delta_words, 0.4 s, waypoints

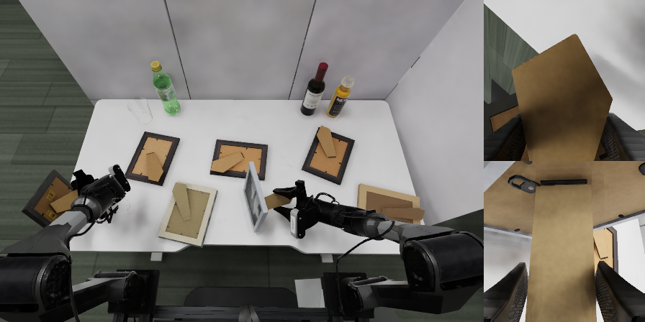R 103 742 235, -78 49 38, -7 -67 74, 49. L -461 719 242, -69 70 17, 40 57 -72, 57. Camera 848, -1 90 44, 100 1 0

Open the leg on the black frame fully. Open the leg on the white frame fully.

R left 8 up 13 away 7 tipaway 2 ccw 1 tipleft 4 close 42 L right 2 down 5 near 6 tipnear 14 cw 15 tipleft 7 close 41
